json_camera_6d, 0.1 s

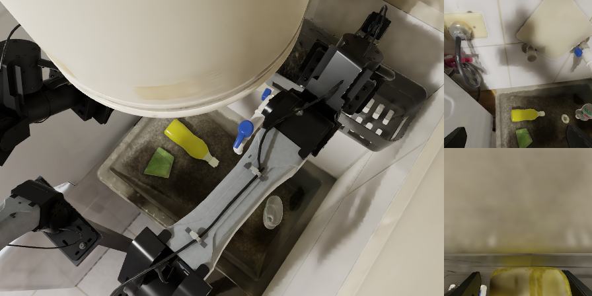R 212 -143 659, 45 -51 74, 82 55 -12, 74. L -212 -133 723, 56 -41 72, 74 64 -21, 92. Camera 1124, 0 -32 -95
{"right": {"position": [0.212, -0.143, 0.659], "rotation": [0.345, -0.661, -0.666, 0.823, 0.554, -0.123], "gripper": 0.074}, "left": {"position": [-0.212, -0.133, 0.723], "rotation": [0.376, -0.651, -0.659, 0.737, 0.641, -0.213], "gripper": 0.092}}

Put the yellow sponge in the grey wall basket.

{"right": {"position": [0.211, -0.142, 0.654], "rotation": [0.341, -0.661, -0.668, 0.824, 0.552, -0.127], "gripper": 0.074}, "left": {"position": [-0.212, -0.133, 0.723], "rotation": [0.376, -0.651, -0.659, 0.737, 0.641, -0.213], "gripper": 0.092}}
